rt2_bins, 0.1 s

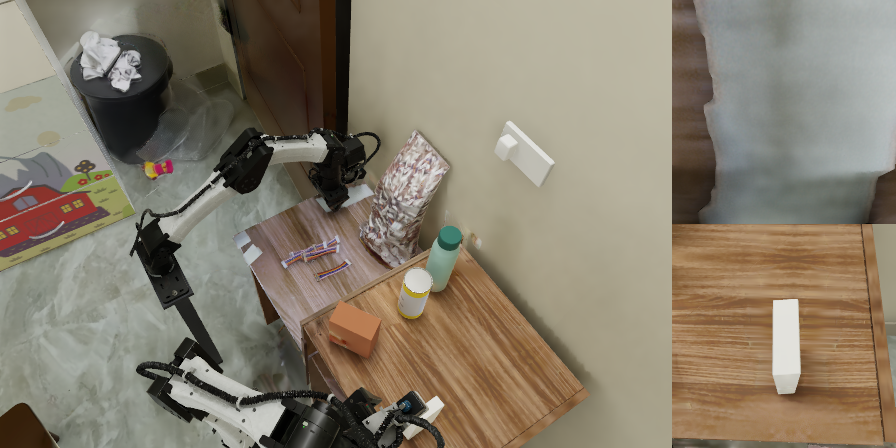R 220 -416 401, 71 3 -70, 4 -100 0, 94. L 502 254 13, 0 0 -100, -2 -100 0, 61. Camera 46 -520 1285, 28 46 -84, 85 -52 0

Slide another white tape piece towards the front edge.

0 128 128 128 128 128 128 0 129 128 138 128 128 128 108
